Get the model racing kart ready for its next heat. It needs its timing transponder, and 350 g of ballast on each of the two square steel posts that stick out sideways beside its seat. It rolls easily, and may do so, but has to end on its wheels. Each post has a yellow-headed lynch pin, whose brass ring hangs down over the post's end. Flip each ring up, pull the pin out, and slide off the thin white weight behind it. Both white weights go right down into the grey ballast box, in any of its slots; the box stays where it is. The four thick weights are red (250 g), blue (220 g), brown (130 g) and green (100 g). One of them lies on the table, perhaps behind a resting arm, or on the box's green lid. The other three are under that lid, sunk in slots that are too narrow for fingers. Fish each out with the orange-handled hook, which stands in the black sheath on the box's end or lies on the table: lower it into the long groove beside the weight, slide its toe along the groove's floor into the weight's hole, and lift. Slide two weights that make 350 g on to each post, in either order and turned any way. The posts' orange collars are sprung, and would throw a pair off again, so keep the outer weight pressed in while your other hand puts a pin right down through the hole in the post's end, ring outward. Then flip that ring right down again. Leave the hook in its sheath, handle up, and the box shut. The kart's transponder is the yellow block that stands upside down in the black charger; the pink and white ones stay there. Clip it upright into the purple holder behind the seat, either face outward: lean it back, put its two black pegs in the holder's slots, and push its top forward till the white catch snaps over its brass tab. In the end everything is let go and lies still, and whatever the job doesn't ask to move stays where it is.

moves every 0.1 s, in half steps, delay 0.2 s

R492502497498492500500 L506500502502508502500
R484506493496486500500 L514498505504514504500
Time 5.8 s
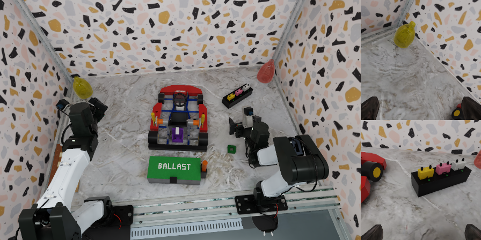C558 R565710386483530594598495519092 L404672373467543584566446553093

R471502490494472498500 L523502508505526508500
R463494487494462498500 L527498508511534511500
R459482487496454496494 L531494508515544515500
R451472488498448496494 L535488511519548517500
R447472486498442496494 L541482513521554518495
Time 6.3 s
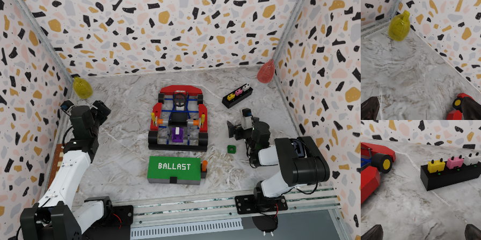C558 R562712384473535590595496530091 L407677374477544587572448546093

R443478482496440496500 L545480513523556520495
R443482478494440496495 L547482511523558520495
R444482474494438498500 L549486512523558520500
R446480472494438498495 L549492512521558520500
R448480470494440498500 L549496510521558520500
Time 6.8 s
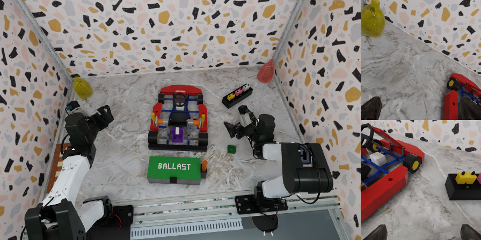C558 R554708383448538577582496558082 L413679375500539592585451520087

R446482468494440498495 L548496507521558520500
R448486464492440497500 L548494505523558520500
R450490464490440499495 L548496505523558520494
R451494460488440499500 L546496503523558520494
R449494458486440501495 L546496503523558520495
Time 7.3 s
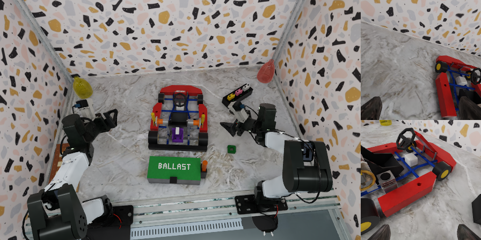C558 R546703381427541555558494581074 L421683377527535590589457490085

R451490456486440501500 L544492503525558520500
R449488456488440501500 L542484505527558520500
R451484454488442503500 L540482507527558520500
R457486457488450503500 L540486503525558518500
R463488457488458505500 L540498499521558518500
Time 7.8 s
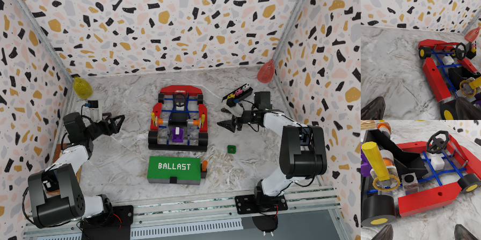C558 R539701380416546527529496596069 L430688378553534578584465459080

R471488462487468507495 L540504495517558515495
R476488466489476507495 L541508491515558513494
R484488473491484507500 L543510489513558513495
R486488477493488510500 L545512485513558511500
R487488483493492510500 L547512481511558511500
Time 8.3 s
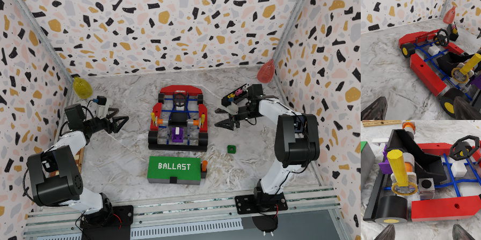C558 R534701377413549509509499600065 L436689380571534561569477432074

R489488487493494510500 L550512480511558509500
R489488489493494510500 L548512477509558509500
R491488491493496508500 L546512475508558507500
R492492493496496506500 L546512473506558506494
R496496494 L544510471506556504494
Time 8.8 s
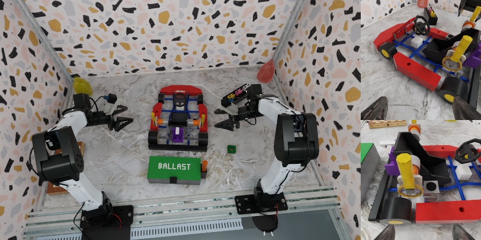C558 R533700375412547505506500600065 L444693381584540537545489411073

L534504468502540500500
L528504470500534500500
L524504474498530502500
L521504487498530502500
L519504485496522502500
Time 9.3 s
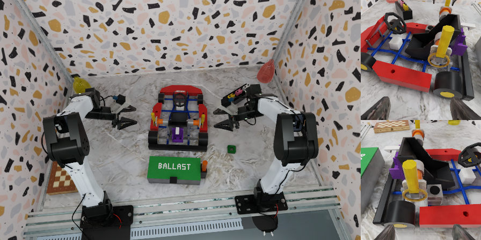C558 R533699374411545503504502600065 L450695380589543517520497402068

L517506481494520502500
L515504483494520502500
L515504489494518502500
L515506489492516501500
L513504485490514499500
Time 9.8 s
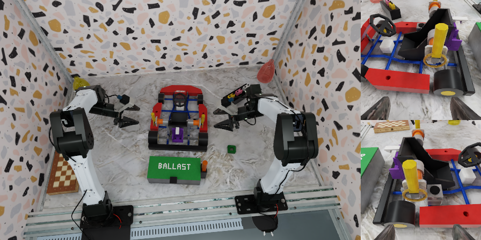C558 R533699374411545503504502600065 L453696381589546505505502400068

L509500487490510499500
L505500486490506497500
L505498484488504497500
L505498486488502497500
L505498488488502497500
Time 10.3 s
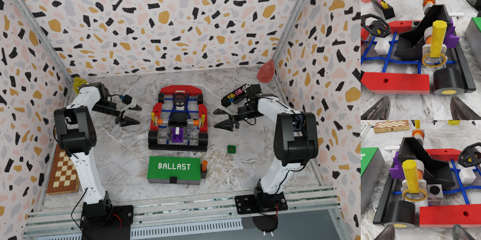C558 R533699374411545503504502600065 L455697380588548500498503400068

L505500490490502497500
L505498492494500498500
L502498494
L502496498
L500498498
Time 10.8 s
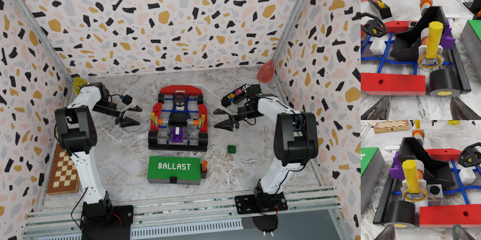C558 R533699374411545503504502600065 L455697379588547497497499400068

hold
R490504503500502498500 L512500499
R480506505502504498500 L526502500500496498500
R458510495 L551504492502498498493
R441516482 L571498487506498498493
R455506487 L556482496512498497500
R464494497506504500500 L546474507516496495500
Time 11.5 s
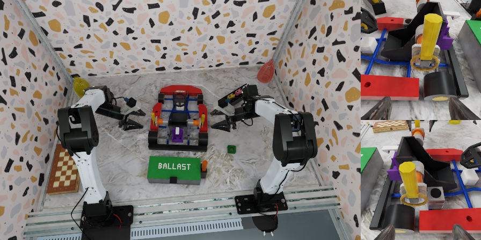C558 R528701373411546502504503600065 L460702376588547493496492400063

R469492508508506501500 L539478515516494495500
R474498504504506500495 L531486510512494495500
R474500498 L529486510512496495500
R486494501504504500500 L521480516514498495500
R494490504506504500500 L511476517514496495500
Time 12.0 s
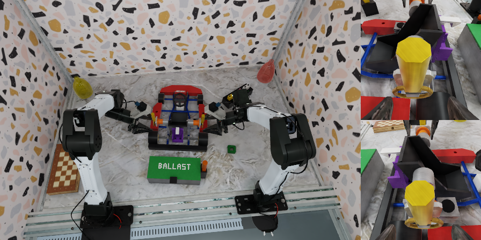C558 R521704371411546501504504600063 L469703373587548493496492400062

R500490502506504498491 L503472516512496495491
R500490500506502498491 L501472514512496495491
R500490498504502498482 L501472512512498495482
R500490498504502500482 L501472512512498495482
R498490498504502500482 L503474510510498495482
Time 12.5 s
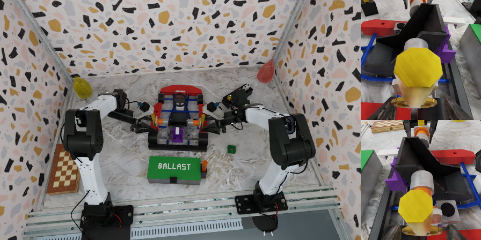C558 R519704372411546502505504600049 L471704373587549493496493400050

R500492502504502500482 L502480502506498494482
R500494502504500500482 L502490502502500496482
R498498500502500500491 L502496500500500496491
R498498500500500500491 L502498500498500496491
R502504496498500494491 L500502500498500504491
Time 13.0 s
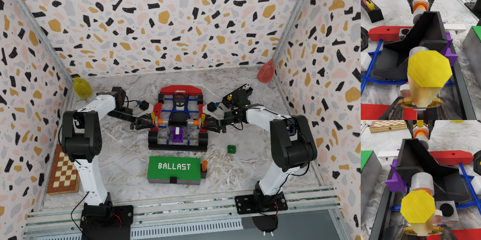C558 R520703372411546504506502600038 L471701375588548497497498400038

R506508494497500486490 L498504498497500510490
R508508495496500474490 L494506500498500524490
R510504497495500464490 L488506501499498538490
R510502495495498454490 L486506501502500552490
R514500495496498448490 L484504501504500560490
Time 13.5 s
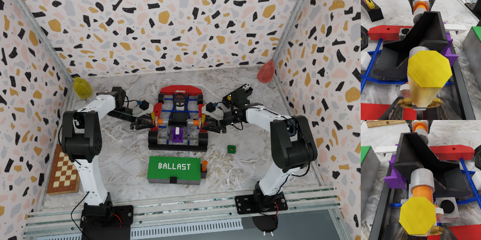C558 R520704371415552504507503600038 L471701375587550497498497400038

R516500495496498446490 L482506501503500564490
R514500495496498444490 L482504501501500566490
R514498495496496446490 L482504501503500566490
R514498495496496446490 L484502499503500566490
R512502495494498447490 L486502499503500564490
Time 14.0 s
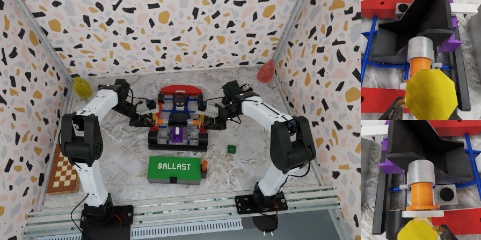C558 R522704371436577504508502600038 L470701375567574497498497400038

R512508495490498447490 L488502499503500564490
R512508495490500447490 L490500499503500562490
R510506495490500445490 L492500499504500560490
R508506495490500447490 L496500500502502556490
R504504496492500449490 L500500500500502552490
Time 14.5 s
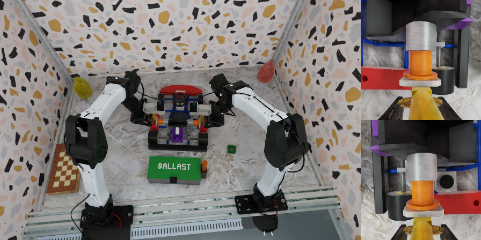C558 R525702371466594503506499600038 L467701375535594499498499400038

R500506498491500459490 L504502500501502546490
R498506498493498465490 L508502501501502538490
R494508500494498475490 L512504503500504528490
R492508499495498484490 L516506503501504520490
R490510499495498492523 L516508503499504512523
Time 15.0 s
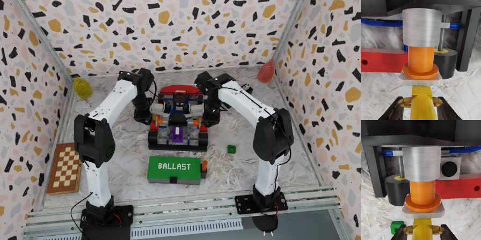C558 R526700371494600501506499600038 L465700375507600500498500400038

R490510501494498496523 L518508503499504508523
R490512501494498498515 L514510503500504506515
R496516500492500495500 L495516508499500510500
R500516496492500495500 L487520509499498510500
R500510496494500498500 L485516509499498510500
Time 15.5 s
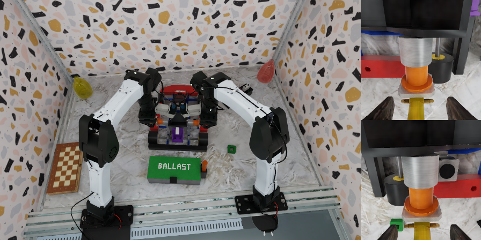C558 R525700372498600502505498600059 L470699374504600501495501400059

R502496496498498506500 L483502507502500502500
R504490496499496512500 L483490507503502492500
R519480493498496524500 L470478504500500478500
R533470490500496532500 L458466499498498466500
R543444489501500540500 L457438485499488464500
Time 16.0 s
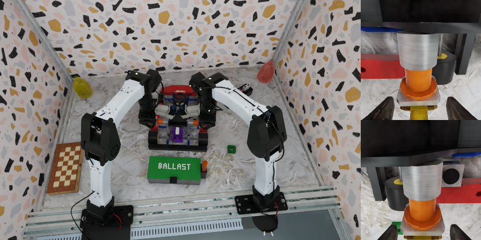C558 R524702371496600498505502600059 L468702375503600498496499400059

R537418489505500546500 L466410471503478464500
R497392488507498545500 L497386454506470474500
R467378486507494541500 L516380439505462482500
R442384492507494539495 L523402437501458490500
R432398493507494537495 L524424444499460492500
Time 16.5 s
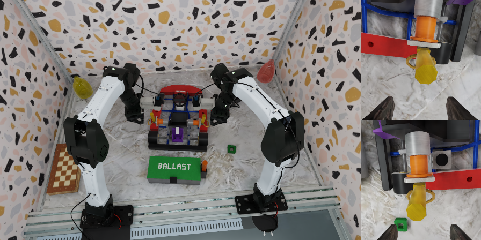C558 R531691371474597499509504599059 L459691374518598500511498401059

R434420491502496534500 L522440451498462494500
R453448491498498524500 L515454465500470496500
R442466500498500528500 L513460463502468496500
R429482505498500532500 L513462459504466498500
R419486512502500534500 L511464457504466500500
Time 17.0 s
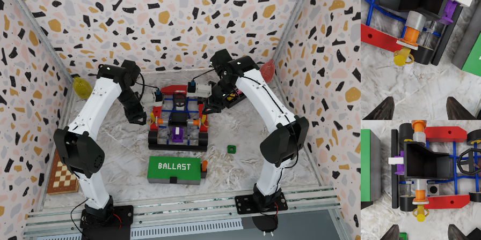C558 R520674372456590504506498600055 L462681367519598502531496405059

R410502518503500538493 L513472455506464500500
R406518519503500538493 L511482455504460502500
R410524520503500538500 L509492457504460502500
R408520521507500541500 L513496461506460500500
R406518523511502543500 L515502463508458501500
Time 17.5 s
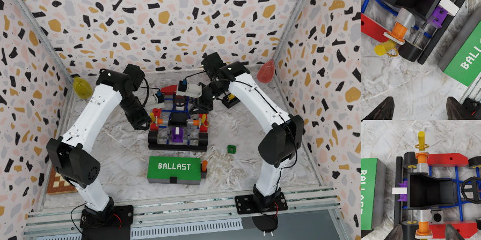C558 R507674372442582502506502600049 L464677359517599504549495413059

R412518524511502543500 L514504467510458501500
R410514520511502545492 L521510465510456501500
R408510519511500545492 L523518462510452499500
R421504516511500541500 L520516469510458499500
R429498515509500537500 L523522466510456499496
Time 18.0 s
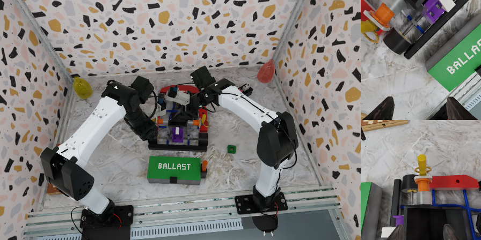C558 R490685373427568502506504600043 L468681348511599505570496428059

R439494512508500533500 L527528464512452499500
R451490510508500527500 L520526469512458499500
R463490507507500521500 L527528466512456497500
R473490506507500517500 L528530468512454495500
R482492505505500514500 L526530468512456497500
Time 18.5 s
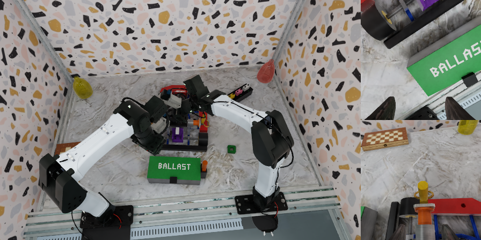C558 R479688373417556503506504600041 L472688338506600506584498446056

R486498503505498510500 L531530462510456497500
R492500501503498508500 L535530460510454497500
R494500502504498506500 L531530460510456497500
R494500502504498506500 L533528456510456497500
R496502502504500506500 L533524458510458499500
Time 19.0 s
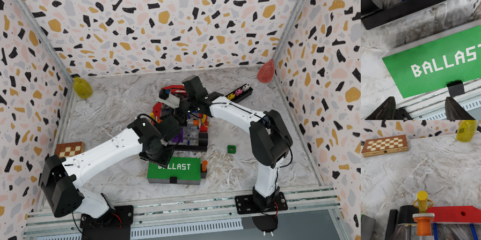C558 R476687374415552504506503600041 L478696327501600507594501466056

R496502502 L531522462510462499500
L522520476508470501500
R498494502 L515518483506474502500
R498496500 L513514489506478502500
L513510487508482501500
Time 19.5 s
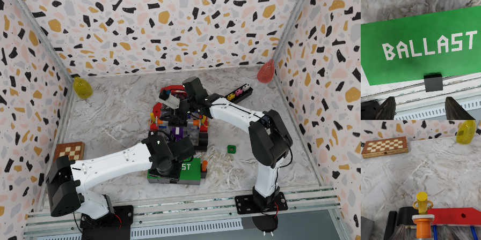C558 R476687374413550504506502600041 L485700317499600508599502484056

L515504487508486499500
L513500493508488499500
L510500499508490499500
L512500499508492501500
L514498499508494499500
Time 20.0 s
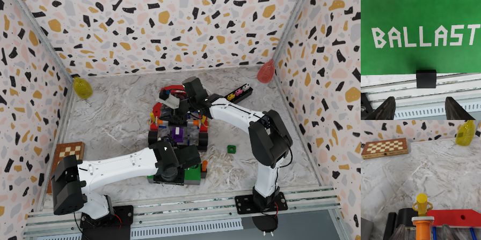C558 R475687374413549504506501600041 L487702313497600507600503493056

L514496497508494499500
L508496501508496499500
L504494506508498499500
L501494510508498499500
L501494510508500499500
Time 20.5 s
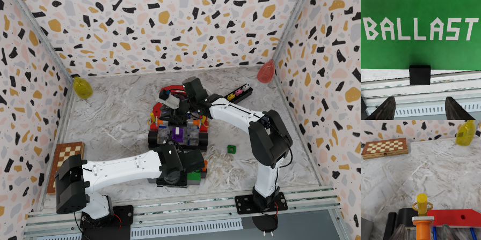C558 R475687374413549504506502600041 L489703311497600507600503497056

L501494508508500499500
L501494510508500499500
L501494508508500499500
L502496506506502498500
L504496504
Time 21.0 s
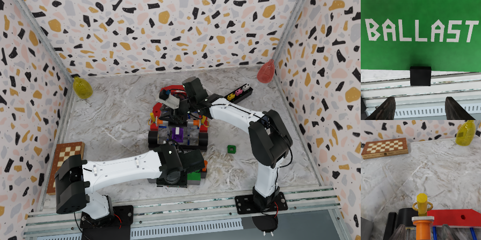C558 R475687374413549504506502600041 L489703311496600508600504497056

L502496502
L502496500
hold
hold
hold
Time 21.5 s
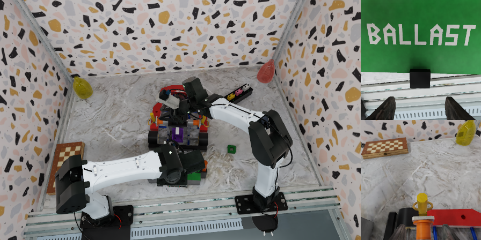C558 R475687374413549504506502600041 L489702312496599511600504497056

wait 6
R492500501
R484502503
R470508504500500500494
R461510509502500500494
R459512515
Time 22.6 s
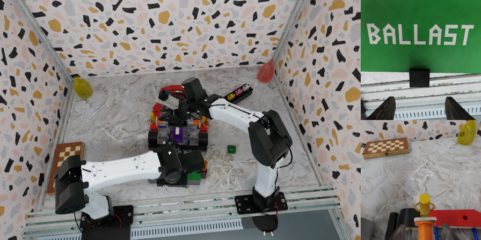C558 R474687373413549503505502600040 L489702312497599511600503497056

R464512519
R470508522
R472506522
R472504522
R472504520
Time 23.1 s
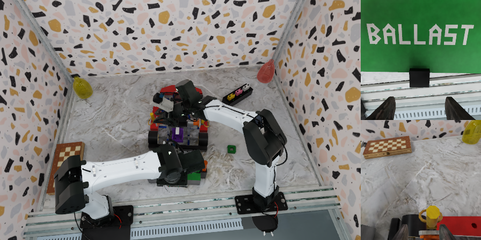C558 R470690371414551502504503600036 L489702312497599511600503497056

R472506520
R472506520
R476506520
R482504521
R484500521
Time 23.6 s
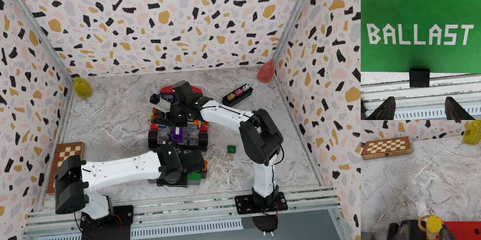C558 R467691372414550502504503600036 L489702312497599511600503497056

R486498521
R486500521
R487500519
R491502515
R495500510
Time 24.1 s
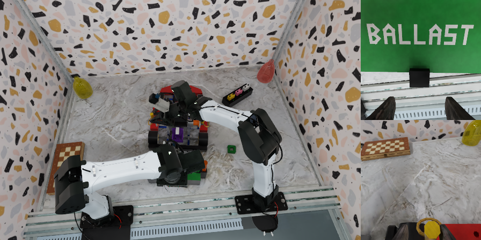C558 R465691373413550503504502600036 L489702312497599511600503497056

R498498506
R498496504
hold
hold
hold
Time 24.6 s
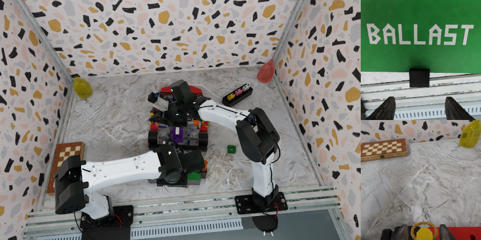C558 R464691374413549504505501600036 L489702312497599511600503497056

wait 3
R502502500498500498491
R502502500498500498491
R502502498498500498482
R502504498498500498483
R502504498498500498486
R502504498498500498489
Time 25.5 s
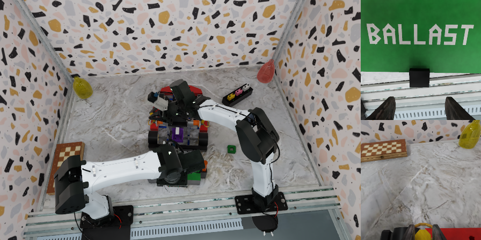C558 R464691375413549504505501600017 L489702312497599511600503497056

R502504498498500498494
R502504498498500498494
R502498498502498506494
R500492500503498512490
R504492498503498518490
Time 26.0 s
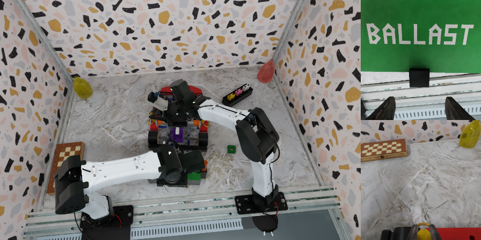C558 R464691375413549504505501600013 L489702312497599511600503497056

R507494492504498524490
R508496495505500520490
R508500495505500516490
R506492494501500508490
R504486494
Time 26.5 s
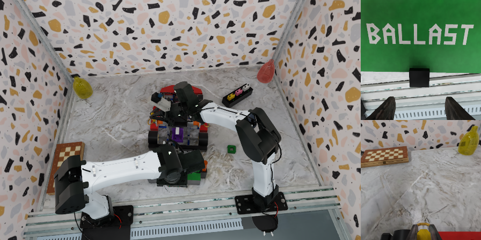C558 R465690375409541503504501600013 L489702312497599511600503497056

R502472494
R502458494
R502442496
R502428496504502504490
R502424496506500506490
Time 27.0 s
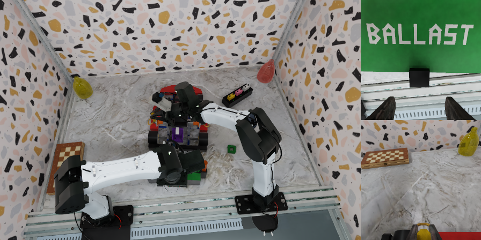C558 R465690374408540503504502600013 L489702312497599511600503497056

R502424494507500509490
R502432494509500509490
R502438494509500511490
R500444494509500511490
R502444494509500511490
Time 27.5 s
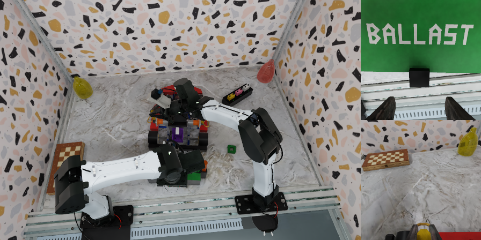C558 R465687375409542503505504600013 L489702312497599511600503497056

R502444494509500511490
R502444494509500511490
R500450494509500509490
R500468496508498507490
R498490500
R496506502
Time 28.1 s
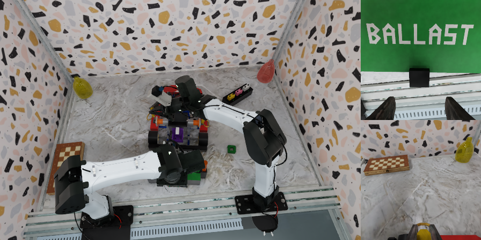C558 R466680374408538505505501600014 L489702312497599511600503497056

R496508502
R496508500
R496508500
R496508500
R498510500
